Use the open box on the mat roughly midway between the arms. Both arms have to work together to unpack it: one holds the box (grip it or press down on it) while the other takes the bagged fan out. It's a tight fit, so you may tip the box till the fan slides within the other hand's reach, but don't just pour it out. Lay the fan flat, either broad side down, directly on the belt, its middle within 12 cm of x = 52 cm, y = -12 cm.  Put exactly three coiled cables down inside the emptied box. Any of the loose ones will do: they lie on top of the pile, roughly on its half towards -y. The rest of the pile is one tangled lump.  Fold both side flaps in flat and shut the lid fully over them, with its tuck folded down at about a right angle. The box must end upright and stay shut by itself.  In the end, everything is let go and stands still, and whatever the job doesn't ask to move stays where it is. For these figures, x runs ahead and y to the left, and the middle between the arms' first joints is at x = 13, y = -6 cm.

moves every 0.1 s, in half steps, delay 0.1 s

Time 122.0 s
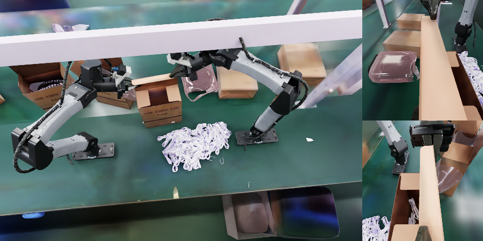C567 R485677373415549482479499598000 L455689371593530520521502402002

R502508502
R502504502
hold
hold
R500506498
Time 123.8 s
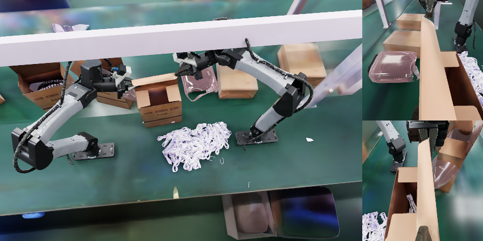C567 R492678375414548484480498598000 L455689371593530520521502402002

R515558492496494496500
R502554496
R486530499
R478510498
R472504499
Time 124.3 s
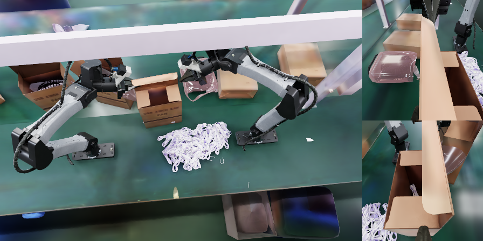C567 R494687374415550481479500598000 L455689371593530520521502402002

R474508499
R474510499
R476508503
R481504504496504496500
R485496508
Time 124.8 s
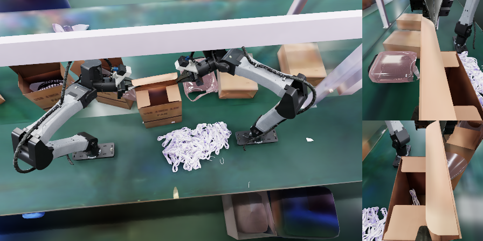C567 R491687373415549480476499597000 L455689371593530520521502402002

R489490509
R489492509
R491498507
R491498507
R491498507
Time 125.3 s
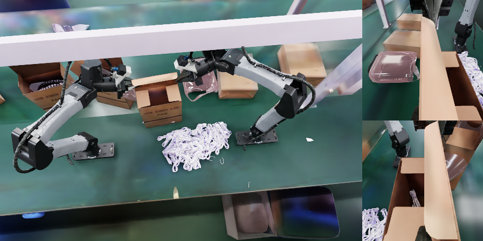C567 R490686373415549480477499597000 L455689371593530520521502402002

R491498507
R491498507
R491498505
R494498501
R494496499 L500500496
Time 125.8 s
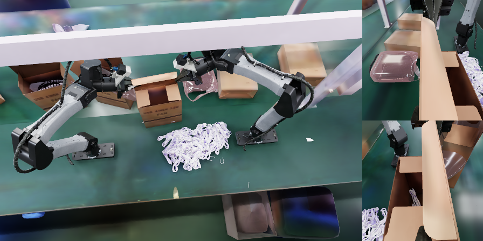C567 R490687374416551481479501598000 L454689372593530521522502402002

R496496500 L500500496
R498496500 L500500496
R498496500 L500500496
R498496500
R498496500 L500500496
R498496500
R498496500
R498496500
R498496500
R498496500
R498494500
R498494500
R498494500
R498492500
R498492500
R498492500
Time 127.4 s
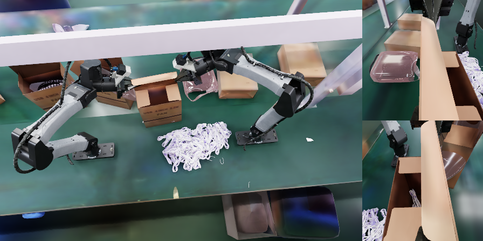C567 R489686374416550481479501598000 L454689371593530521521502402002

R498492500
R500494500 L502504498
R500496502 L502504498
R500496500 L502504498
R500496500 L502504498
L502504498
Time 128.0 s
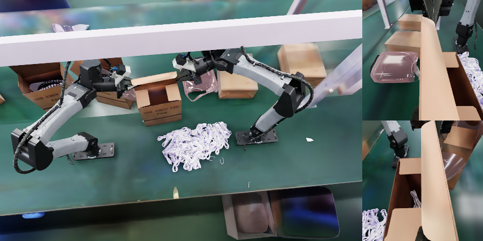C567 R489686374415550481478501598000 L454689371593529521522503402002

L502504498
L502504498
L502506498
L502506498
L502504498
L502504498
L502504498
L502504498
R500496500 L502504498
L502504498
R500496500 L502504498
R500496500 L502506498
R500496500 L500506498
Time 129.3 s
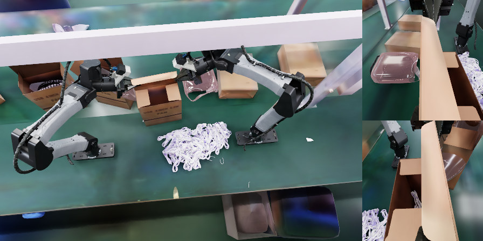C567 R489685374415550481478501598000 L454688371593529521521503402002

L500506498
L500506498
L500506498
L500506498
L500506498
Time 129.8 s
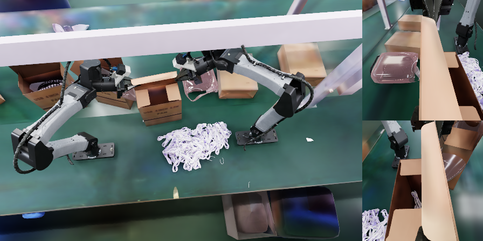C567 R489685374415550481478501598000 L454688371593529521521503402002

L500506498
L500506498
L500506498
L500506498
L500506498
L500506498
L500506498
L500506498
R522504504 L500506498
R543510509 L500506498
R541506534 L500506502
R535510554 L497506506
R517520568493498491500 L494508515
R506522579491500489500 L493506513
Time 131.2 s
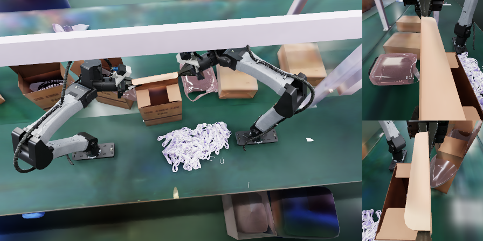C567 R491682379414546480476497597000 L455689372593529521521503402002

R507520567495504489500 L494504503
R493514546499506492500 L497500494500506502498
R483510530501508492500 L499498486500510500498
R473510529501510494500 L502498484500512500498
R469512525501508494500 L504500480500512502498
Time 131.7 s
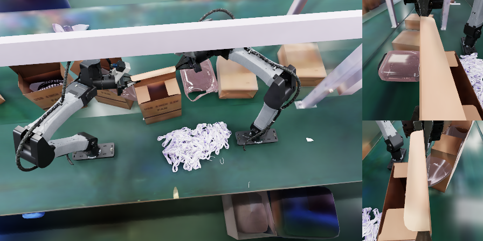C567 R488682386415548478475500597000 L453689377592529527527503404002

R468512517500508496500 L508500477500514500498
R465510510500506498500 L511500473500516500498
R461508504 L513498471500518500498
R458508500 L515498469500518500498
R454508497 L517498468500520500498
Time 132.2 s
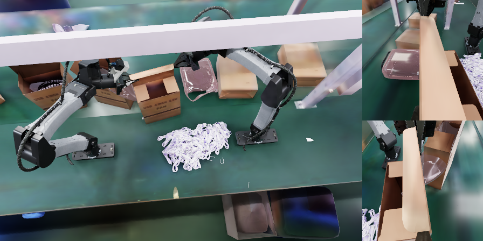C567 R487683389416551482480501598000 L451689378591530529530502405002

R450506493 L518498466500520500498
R451506491501496506500 L520498466502520500498
R453506487501494506500 L522498464502522498498
R455506485501492508500 L522498462502522498498
R455506483501490508500 L522498462502522498498
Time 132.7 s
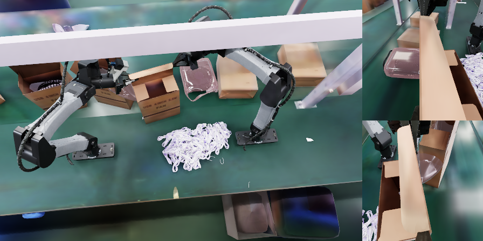C567 R486683390416553485483502599000 L451689379590531530531502405002

R455506483501490508500 L522498462502522498498
R455506483501490508500 L522498462502522498498
R455506483501490508500 L524498462502524498498
R456506481501490508500 L524498462502524498498
R458506482501490508500 L524498462502524498498
R458506482501490508500 L524498462502524498498
R458506482501490510500 L524498462502524498498
R458506482501490510500 L524498462502524498498
R458506482501490508500 L524498462502524498498
R458506482501490510500 L524498462502524498498
R500500500500500500500 L500500500500500500498
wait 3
R514502501
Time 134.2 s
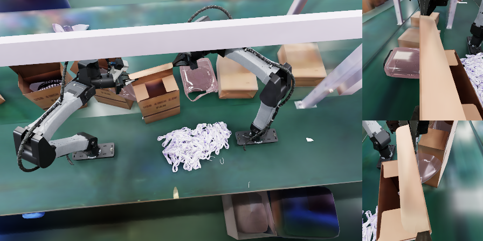C567 R486683390417553485484501599000 L450689379590531530531502405002

R530506505
R546504505
R560504504
R574496502496498500500
R584494501496498498500
R587498493493496493500 L502492484
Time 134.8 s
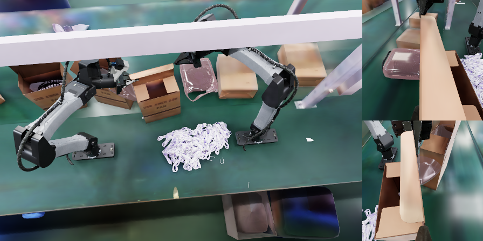C567 R491678393413548487482494598000 L452689378591530528528503404002

R585504473485492490500 L503486474500494502498
R568514467481492488500 L506478462500494500498
R552518467481494488500 L504474462498490500498
R538522468479496486500 L501474472498486502498
R533524471479498486500 L501470476500486500498
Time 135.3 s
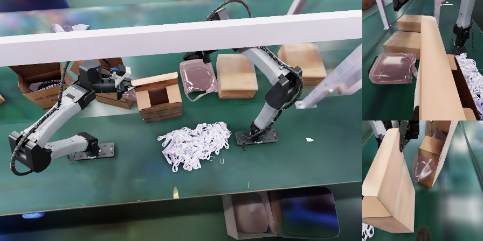C567 R498675393413547485478492597000 L456686367593530520521502402002

R533524473479500486500 L500470478502486500498
R531528475479500486500 L500470478504488500498
R528526479481500488500 L494472495504484498498
R524524480483500488500 L494474499504484498498
R518522482485500490500 L494474503504484498498
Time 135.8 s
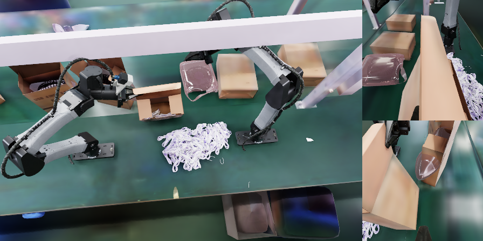C567 R501676391414549483478496597000 L458685358594531516517501401002

R512518485489500493500 L496474500506486497498
R507514491492500495500 L493476509506484497498
R502506496 L493476513506484497498
R500500500 L493476513506484497498
L495476510507486495498
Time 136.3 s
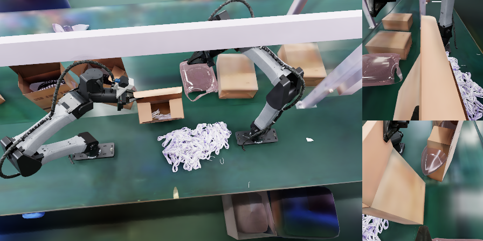C567 R502678389416551480477502597000 L459684353594532514514501401002

L495476508507486495498
L495474508507486495498
L495476512507484495498
L494476517507484495498
L492476523507482495498
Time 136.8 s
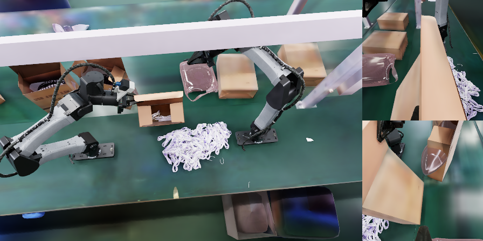C567 R502679389416551480477502597000 L460684350594533511512501401002

L491476527509482493498
L491476527509482493498
L491476527509482493498
L491476527507484493498
L494478523507486495498
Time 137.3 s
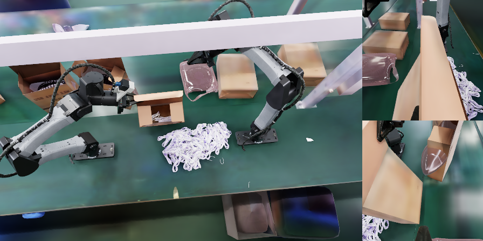C567 R502679389416551480477502597000 L459684350593533514515501401002

L496480520507490495498
L498482516507492495498
L499482512507496495498
L499486506504498496498
L502492502
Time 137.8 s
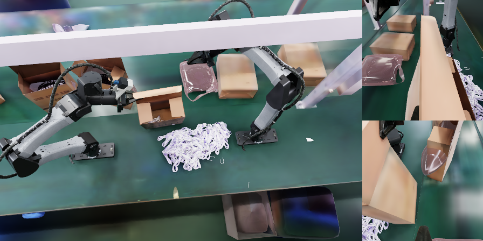C567 R502678389416551480477501597000 L459682353593531519519503402002

L502494498
L502496498
L502496498
L502496498
L502496498
L500496498
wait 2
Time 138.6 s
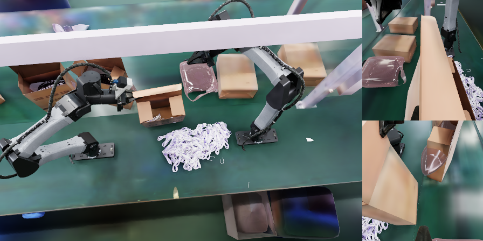C567 R502678390416551480477501597000 L459681353593530520520504402002

L500504498
L500504498
L500504498
L500502498
hold
L500510498
L500518498
L500526498
L500534498
L500536498
L498532498
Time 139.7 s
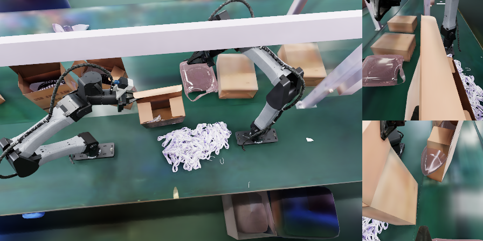C567 R502678390416551480477501597000 L459684353593531519519502402002

L496522518
L492520535
L491520549
L491520551
L495518528
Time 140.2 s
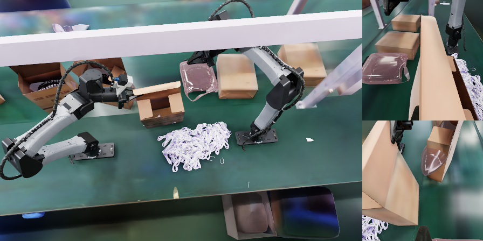C567 R502678390416551480477501597000 L457686361593530521522502402002

L498516522502506500498
L498516520502506500498
L498516524
L496514518
L499512512
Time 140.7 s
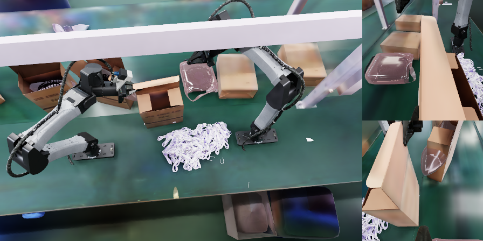C567 R502678390416550480477501597000 L456688367593530521521503402002

L499512510
L499512514
L497512514
L497512514
L497510514
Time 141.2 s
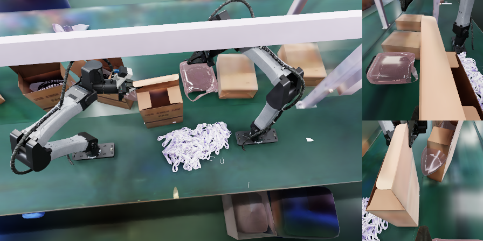C567 R502678390416550480477501597000 L456689369593529520520503402002

L499510508
L500508502
L500506498
L500506498
L500506500
L500506500
L498506500
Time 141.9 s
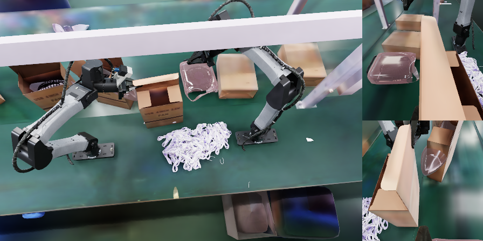C567 R502678390416550480477501597000 L456689370594529520520503402002

L498506500
L498506500
L500506500
L500506500
L498506500
L498506500
R493484475 L500506500
R483468448502502502500 L500506500
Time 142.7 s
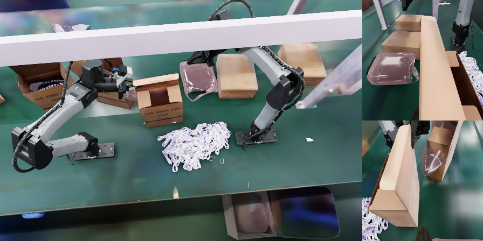C567 R502678390416550480478502597000 L456689370594529519519503402002

R475454429 L500506500
R468448420506506505500 L500506500
R479472452502508500500 L500506500
R467498472500510496500 L500504500
R454518483499510494500 L500506500
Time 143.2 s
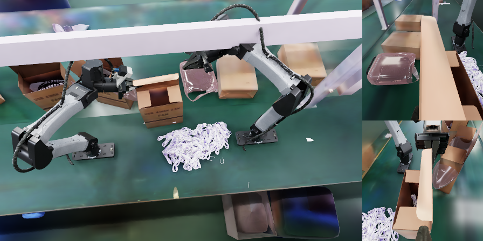C567 R497668375414547479476499597000 L456689370594529519519503402002

R459522492499510494500 L498506500
R454524493499508494500 L500504500
R456530501501510494500 L500504500
R454532501501508494500 L500504500
R460528500502508496500 L500504500
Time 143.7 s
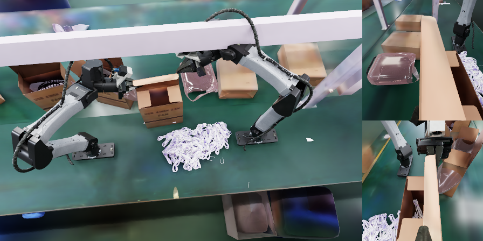C567 R490668371415548480477500597000 L456689370594529519519504402002

R473532507502508496500 L498504500
R481538510502508496500 L500504500
R485540510502506496500 L500504500
R487538507502504496500 L500504500
R489532507 L498504500
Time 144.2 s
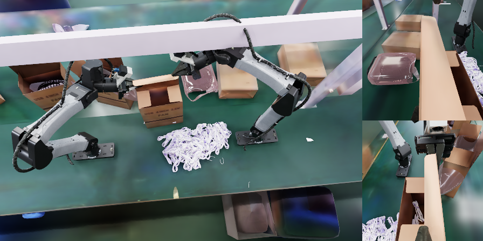C567 R487672371415548481478501598000 L456689371594529519519504402002

R491530505 L500504498
R491528505 L500504498
R494524503 L500504498
R494518503 L498504500
R496514504
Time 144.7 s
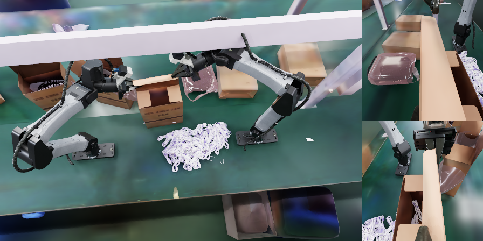C567 R486675371415549480478501598000 L456689371594529519519504402002

R496512502
R496512502 L500504498
R496512502
R498510502
R500504502
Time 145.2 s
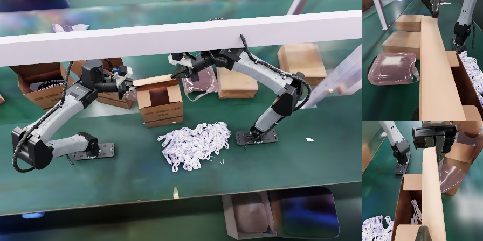C567 R486677371415550482479501598000 L456689371594529519519504402002

hold
hold
R502496498
hold
hold
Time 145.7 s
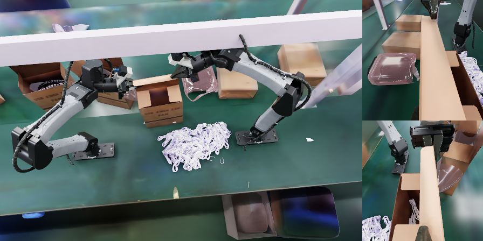C567 R486677371415549483480499598000 L456689371594529520519504402002

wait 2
R500502500
R500504500
R500506500
R500508500
R498504500
R500502500
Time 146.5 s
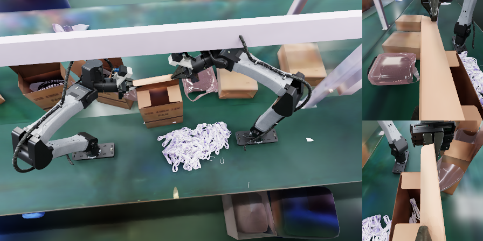C567 R486678371415550483480500598000 L456689371594529520519504402002

hold
R500500500
R500500500
R500500500
hold
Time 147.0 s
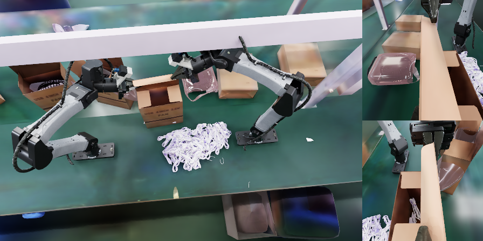C567 R486678371415550483480500598000 L456689371594529520519504402002

hold
hold
hold
R500474504 L498502500498500502524
R499450510 L498502500498500502524
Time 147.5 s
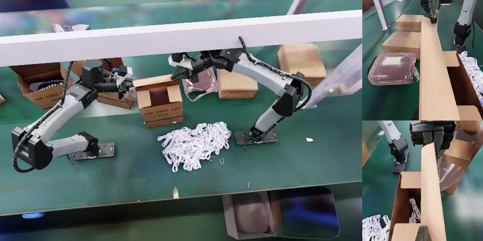C567 R486678371415550483480500598000 L456690370593530519519503402008

R494452538 L474490495502500500517
R487474563 L452460495511500495500
R490514559495500491500 L456452495515502492500
R489548545491498489500 L454438475515508493500
R491556527493496491500 L452432461512512497500
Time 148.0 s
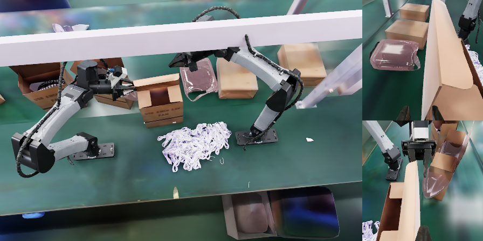C567 R484671381413548486482498598000 L447693370591535521524496403025

R492544521496494496500 L454430463512512497500
R489554513498494496500 L455426447512512501500
R487562507 L461432432507514507500
R486568501 L456432421503512512500
R488546501 L469442434505512507500
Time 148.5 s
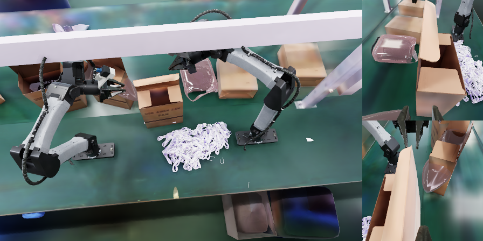C567 R483681382415551483481502598000 L436685363588542521525496403025

R496518477 L485462452504512502500
R503500452504498504500 L499478470504512496500
R509504431 L504474484509510495500
R511504429 L507464495515508492500
R510520441504504502500 L506462499517508492500
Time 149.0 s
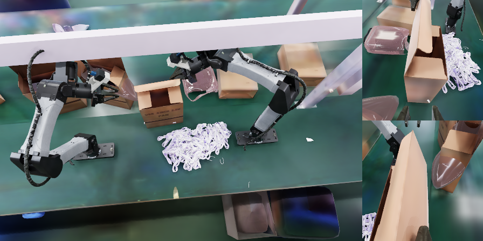C567 R485685371416550480477501597000 L434684357587546516522493403025

R507534450502506502500 L506464501515506492500
R504542466502508500500 L504476502511504493500
R498538478502508502500 L504488502506502497500
R495524491502508502500 L502494504
R494520497504506502500 L502498504
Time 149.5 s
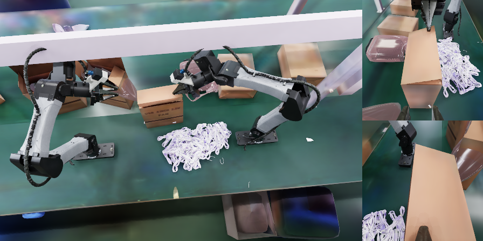C567 R488694361416550480478501597000 L434680357589542517519498402025

R494516499504506504500
R496518500
R496512500
R494508503
R494508501
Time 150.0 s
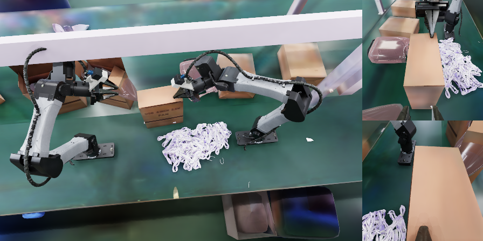C567 R487697360415549481479500598000 L435679357589542517519499402025

R496514500
R498516500
R498512502
R498510502
R498510502
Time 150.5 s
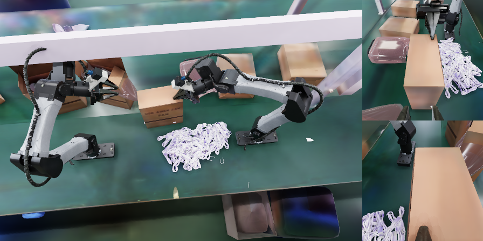C567 R487698360414548482479499598000 L435679357589542517519499402025

R498512502
R498510502
R498510502
R500510502
R500510502
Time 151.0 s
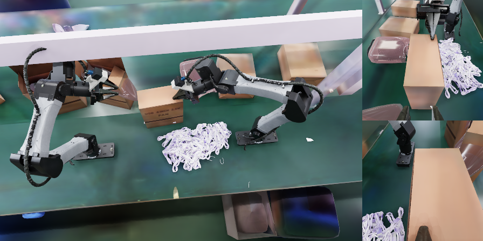C567 R487698360414548483480499598000 L435679357589542517519499402025

R500510502
R500510502
R500510500
R500510500
R500510500
R500508500
R500508500
R500508500
R500508500
R500508500
R510480501498500496540 L496496498500500500535
R518450502498500496540 L495492493500500500535
R520448502498500496540 L495492493500500500518
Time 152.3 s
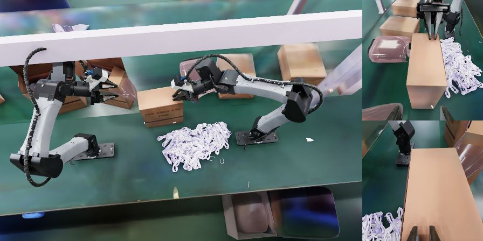C567 R487698360415550483480500598039 L434679357589542517520499402059

R538432502502498502521 L493490491
R556418506503498506514 L491492491
R558414504505498511500 L493490493
R568406499507494515500 L493490489
R573414494506492517500 L493490489
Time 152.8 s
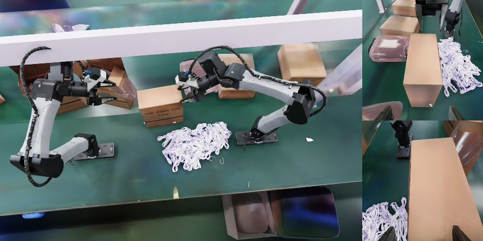C567 R495694362418554484483504599059 L433678356588543518520499402059

R575426496507492515500 L493488489
R553434489507490515500 L497490490
R544440484507488515500 L499490490
R540442486507488515500 L499492490
R541438490508490515500 L497490492501502494500
